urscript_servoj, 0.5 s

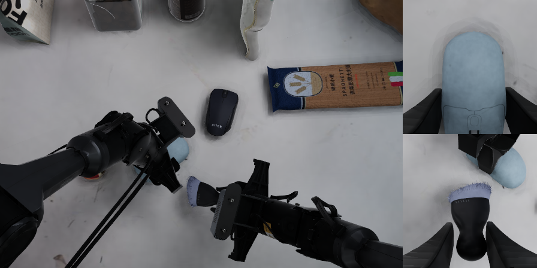R joints 46 91 -24 -35 -16 3, 195 -40 72, 33 59 -74, 94 -23 24, 28. L joints -40 110 -56 -5 30 18, 281 76 25, 14 -15 -98, -78 -63 -1, 55. Camera 20 -10 987, 31 1 -95, 3 -100 0
servoj([0.8050, 1.5822, -0.4108, -0.6131, -0.2865, 0.0579]) # right
rq_move(183) # right
servoj([-0.6899, 1.9186, -0.9820, -0.0824, 0.5221, 0.3076]) # left
rq_move(115) # left

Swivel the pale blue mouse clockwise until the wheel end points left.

rq_move(255) # right
servoj([-0.5912, 1.9648, -1.0496, -0.2841, 0.6480, 1.2080]) # left
rq_move(142) # left
